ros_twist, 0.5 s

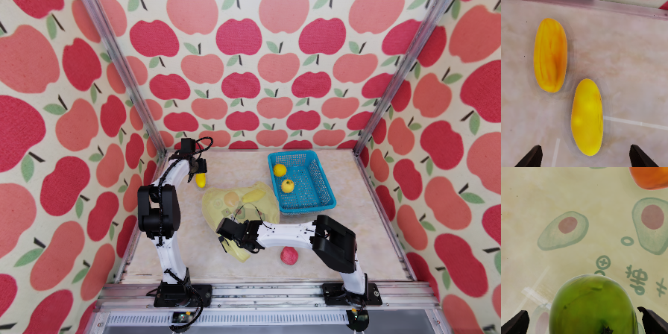R 214 129 54, 42 29 -86, 55 -83 -1, 93. L 514 324 127, 55 9 -83, 16 -99 0, 74. Camera -115 58 891, 64 0 -77, -1 -100 -1

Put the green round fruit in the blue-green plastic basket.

right_twist: {linear: {x: 0.000, y: 0.000, z: 0.002}, angular: {x: 0.00, y: 0.00, z: 0.00}}
right_gripper: {position: 0.094}
left_twist: {linear: {x: 0.000, y: 0.001, z: -0.003}, angular: {x: 0.00, y: 0.01, z: 0.00}}
left_gripper: {position: 0.074}
